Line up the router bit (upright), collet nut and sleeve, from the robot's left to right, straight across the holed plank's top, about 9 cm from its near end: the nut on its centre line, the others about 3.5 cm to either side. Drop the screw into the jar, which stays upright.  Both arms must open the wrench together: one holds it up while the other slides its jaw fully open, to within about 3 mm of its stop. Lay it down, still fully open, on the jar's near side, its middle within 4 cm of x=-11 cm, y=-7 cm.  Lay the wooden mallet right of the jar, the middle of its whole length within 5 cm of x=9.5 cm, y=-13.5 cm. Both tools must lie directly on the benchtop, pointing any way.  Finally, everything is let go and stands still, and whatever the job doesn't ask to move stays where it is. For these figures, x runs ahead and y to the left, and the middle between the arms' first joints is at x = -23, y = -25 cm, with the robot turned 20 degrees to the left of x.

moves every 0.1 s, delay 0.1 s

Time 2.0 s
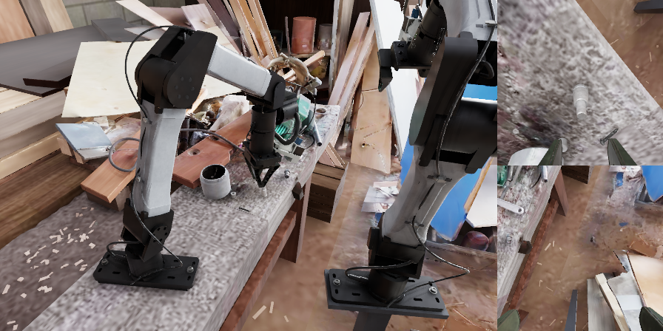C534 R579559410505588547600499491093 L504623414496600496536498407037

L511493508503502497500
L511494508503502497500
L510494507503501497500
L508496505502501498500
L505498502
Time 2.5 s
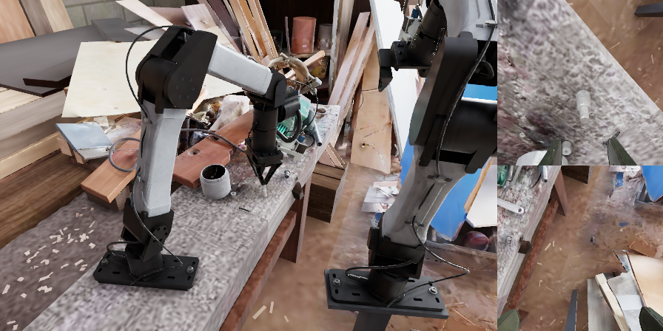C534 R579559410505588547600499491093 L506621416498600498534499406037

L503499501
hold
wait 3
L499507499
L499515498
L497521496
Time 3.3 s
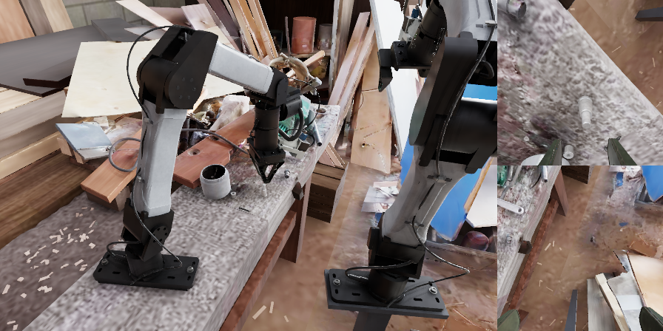C534 R579559410505588547600499491093 L508621417501600501533500406037

L493526491497500504500
L491527490496500504500
L491523491497500504500
L490519491497500503500
L491517492497499503500
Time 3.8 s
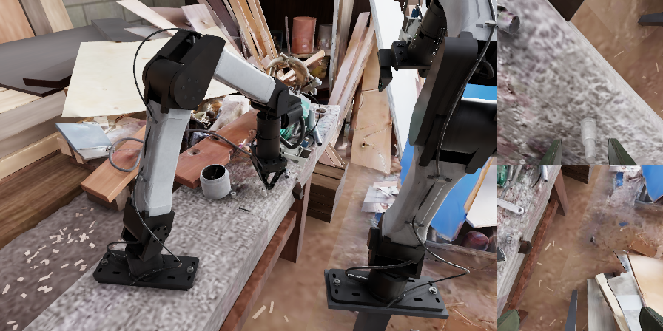C534 R579559410505588547600499491093 L509628418501600501533501406037

L491517492497499503500
L491518492497499503500
L491518492497500503500
L491515491497500503500
L490512491497500503500
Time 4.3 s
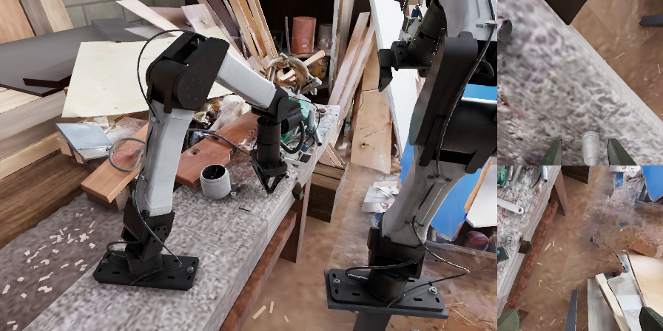C534 R579559410505588547600499491093 L510631418502600502533501406037

L490509491497499503500
L490509491497499503500
L490508491498499503500
L491508491498500503500
L493506494
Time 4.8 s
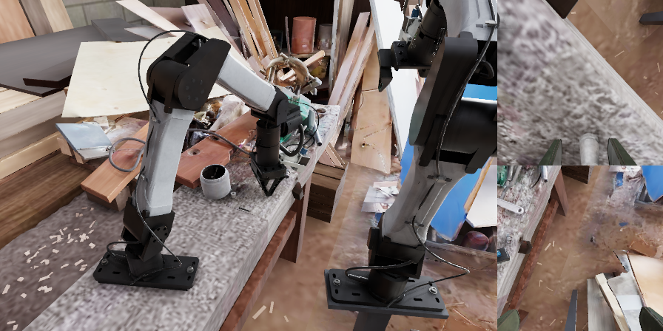C534 R579559410505588547600499491093 L509633417500600500533500406037

L497502497499500501495
L498501499499499500495
L499500499500499500490
L499500499500500500490
L499499500500500500490
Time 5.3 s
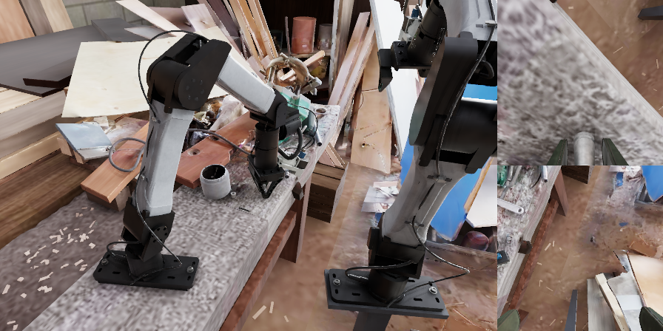C534 R579559410505588547600499491093 L508634416499600499533499406026

L501499501500500500490
L501498501500500499490
L501498501500500499492
L501499501500500500493
L500499501501500500495
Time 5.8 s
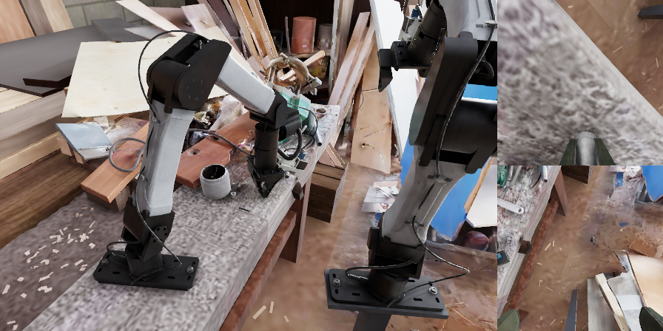C534 R579559410505588547600499491093 L507634416499600499533499406015

L500498502501500500495
L500499501500500500505
L501499501
L501499501
hold
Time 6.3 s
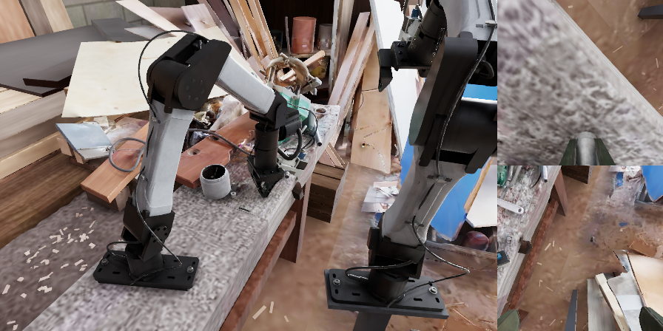C534 R579559410505588547600499491093 L507634416499600499533499406015

L501499501
L501499502
L501499502
L501499502
L501499502
L501499502
L501499502
L501499501
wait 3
L501493503501499499500
L502487505502498498500
L496475509502500498500
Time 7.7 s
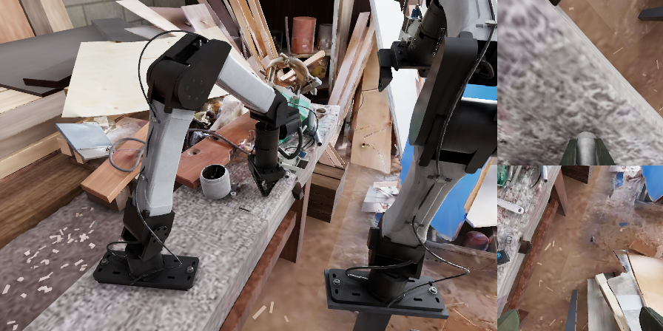C534 R579559410505588547600499491093 L508633417500600500533500406015

L489465510502503499500
L475455518503509499500
L466449525505515498500
L462455526505518498500
L462465523504520499500
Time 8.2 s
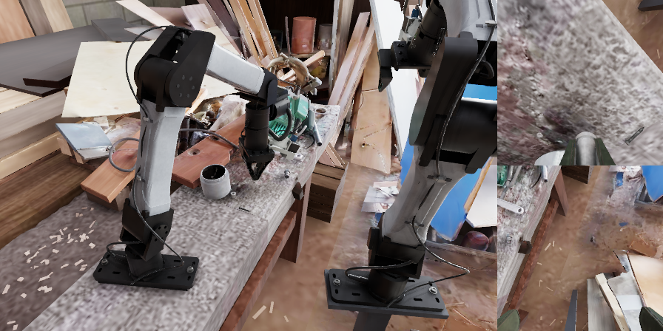C534 R579559410505588547600499491093 L500621422499600498527499404015

L464472519503521501500
L463476518502522501500
L462477519503522501500
L461477519503522501500
L461479519503523501500
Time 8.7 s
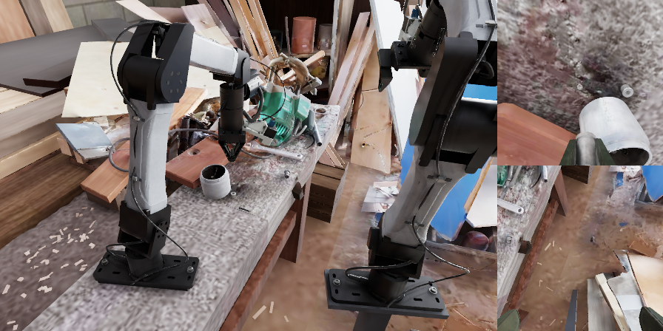C534 R579559410505588547600499491093 L484614430497600498506498400015

L461481520503524501500
L461484519503523501500
L461489518502523502500
L460494517501524502500
L461498516500523503500
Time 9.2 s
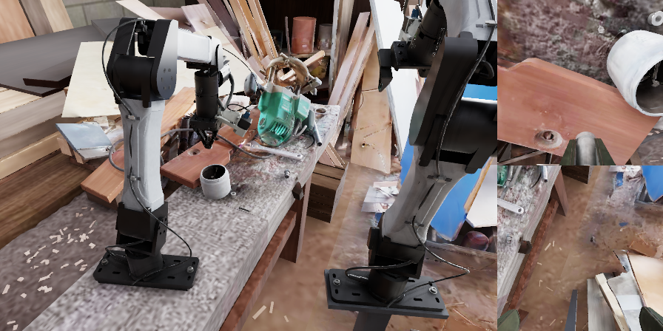C534 R579559410505588547600499491093 L469609439497600502482501402015

L464507514499523503500
L470514512498521503500
L475516510498519502500
L483514507498514502500
L488515504498511501500
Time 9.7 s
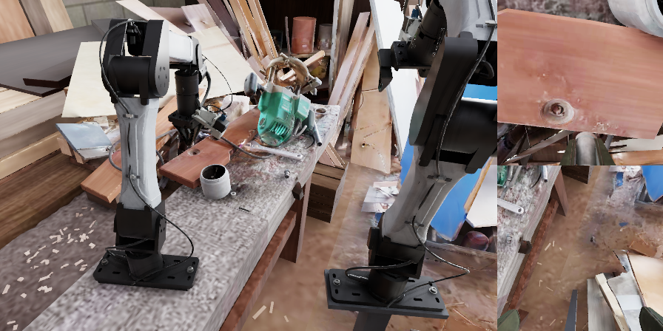C534 R579559410505588547600499491093 L456611445495600502460500408015

L492516502499509501500
L493517500498507501500
L494519495497506501500
L494519492495504501500
L495519491495502501500
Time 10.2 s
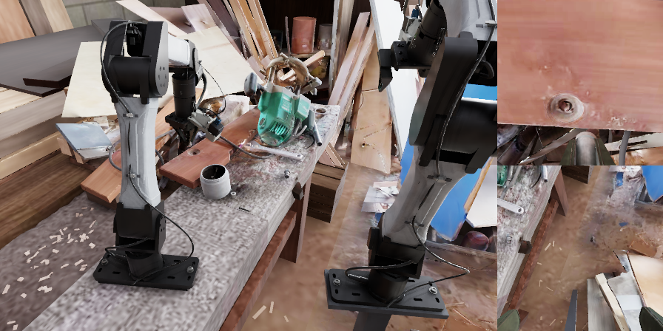C534 R579559410505588547600499491093 L454614448495600506451503413015

L496519492496501501500
L496520492497501501500
L496520492496500501500
L496517490496500501500
L496514491496500501500
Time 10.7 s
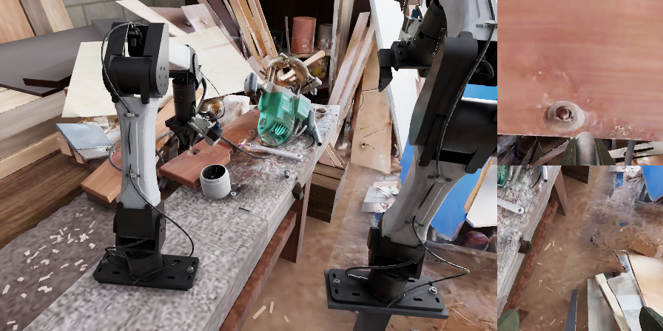C534 R579559410505588547600499491093 L454617449495600506450503414015

L496512490496500501500
L496511491496500501500
L496511491496500501500
L496511491496499501500
L497509493497499501500
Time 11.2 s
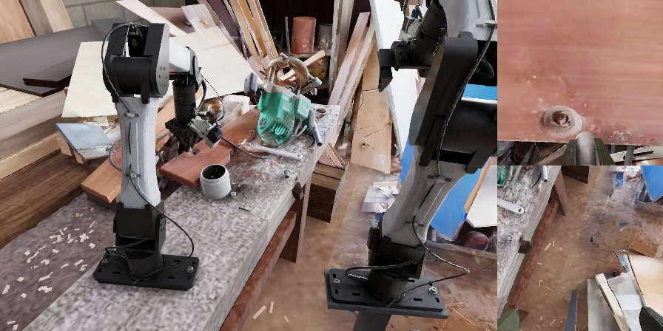C534 R579559410505588547600499491093 L454618448495600505449501414015

L498505496
L499502498
hold
hold
hold
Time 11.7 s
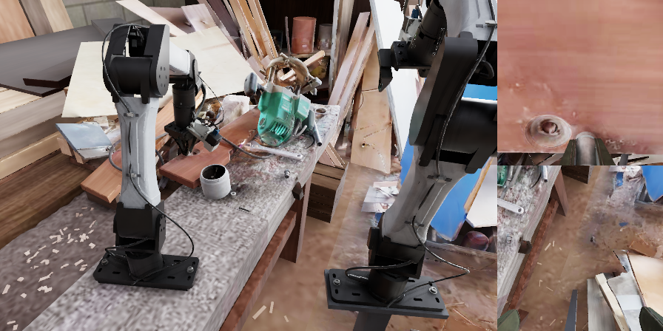C534 R579559410505588547600499491093 L453620446494600502450499414015

hold
L500500501500500500522
L500500502501500500522
L502493504502501500512
L503485504
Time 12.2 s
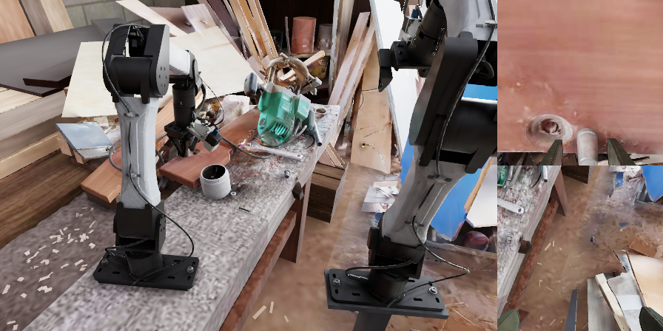C534 R579559410505588547600499491093 L453620447494600503450500414036

L508476503502500499500
L513467506503499499500
L525461506505489498500
L537459505505479498500
L551465501505469498500
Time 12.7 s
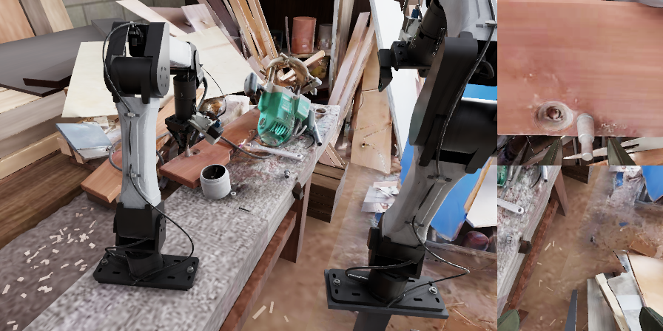C534 R579559410505588547600499491093 L456614446493600501454497411036

L557472500505461497500
L559484497503456497500
L560492496502452497500
L561499496502451497500
L562501496502450496500
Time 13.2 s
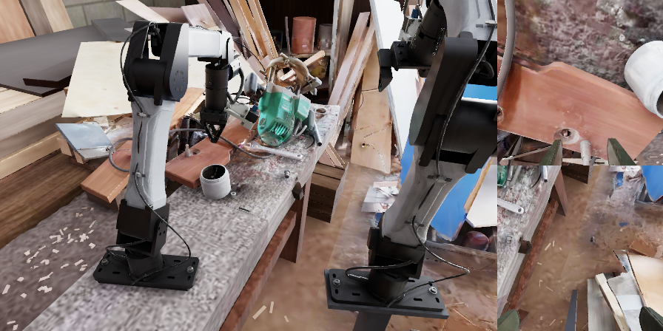C534 R579559410505588547600499491093 L477607444493600501495500400036

L562503496502450496500
L562504496502450495500
L562507495502450495500
L562509494502450495500
L562511494502449495500
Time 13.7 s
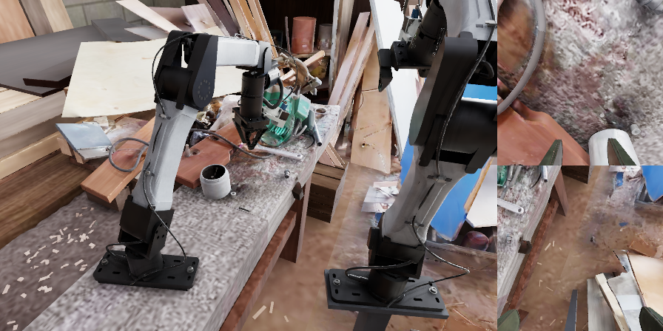C534 R579559410505588547600499491093 L499613442494600500549503413036

L561512494502449495500
L556512495502450495500
L551512495502453495500
L540509497501459496500
L531506498501466496500
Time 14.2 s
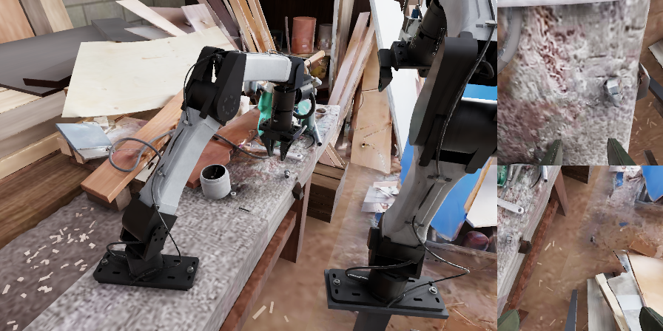C534 R579559410505588547600499491093 L519621440495600499588504453036

L521500499502477496500
L515495499501486496500
L513493499502493496500
L512493499501497497500
L512493499501499497500
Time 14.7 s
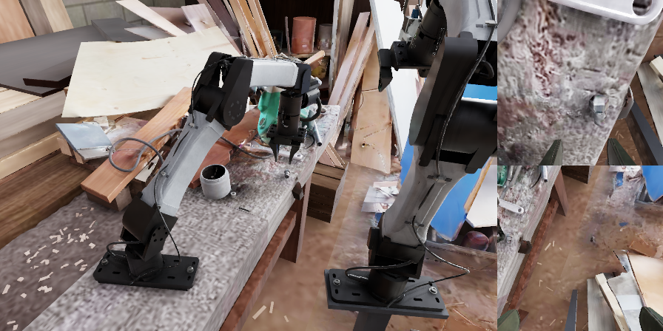C534 R579559410505588547600499491093 L523623439496600498597503475036

L512493499501500497500
L510495498
L506498498
L502499499
hold
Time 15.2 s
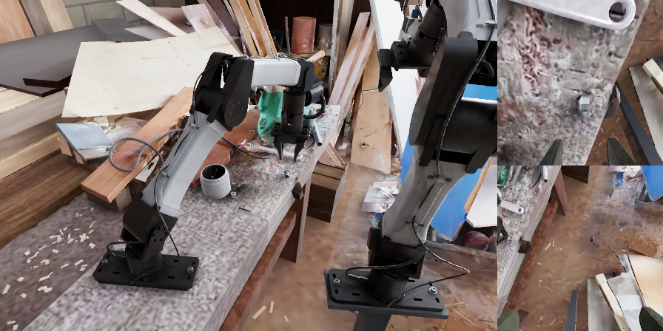C534 R579559410505588547600499491093 L526622439500600500597500476036

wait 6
L498507498499499501500
L498514496
L497521495499498501500
L496526493498498502500
L497522493498498502500
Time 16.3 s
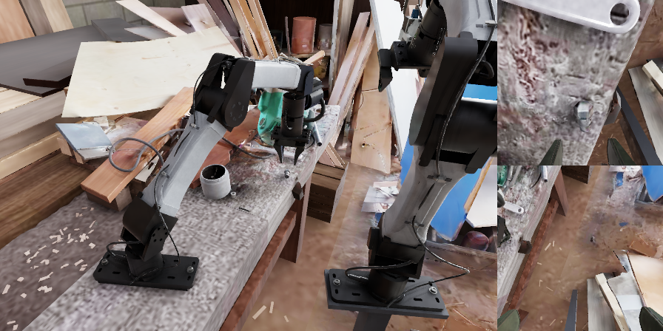C534 R579559410505588547600499491093 L526625439500600499597500477036

L498518495
L498517494499498501500
L497517494
L497517494
L498515495
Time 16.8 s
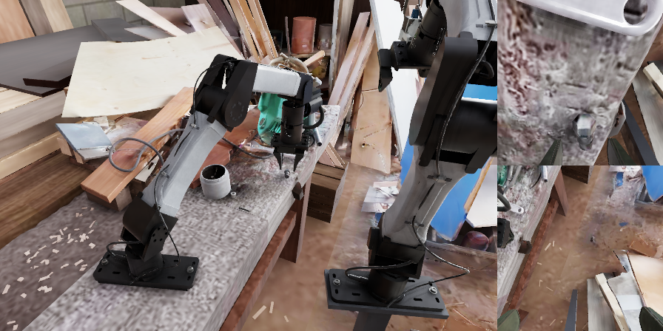C534 R579559410505588547600499491093 L526630439500600500598500479036

L498517495
L497516494
L497514494
L497511494
L497509494
